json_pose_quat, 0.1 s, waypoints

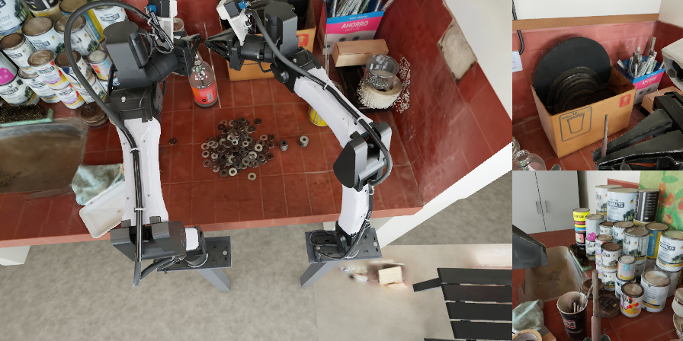R 415 130 434, 33 94 -6, 94 -33 -1, 3. L 380 168 478, 86 -49 -12, -49 -87 2, 33. Camera -198 44 902, 47 -1 -88, -5 -100 -2
{"right": {"position": [0.415, 0.130, 0.434], "rotation": [0.403, -0.594, -0.418, -0.557], "gripper": 0.003}, "left": {"position": [0.380, 0.168, 0.478], "rotation": [0.177, 0.726, -0.183, 0.639], "gripper": 0.033}}

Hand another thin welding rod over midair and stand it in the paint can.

{"right": {"position": [0.441, 0.079, 0.424], "rotation": [0.368, -0.618, -0.388, -0.576], "gripper": 0.000}, "left": {"position": [0.362, 0.208, 0.460], "rotation": [0.151, 0.742, -0.165, 0.631], "gripper": 0.034}}
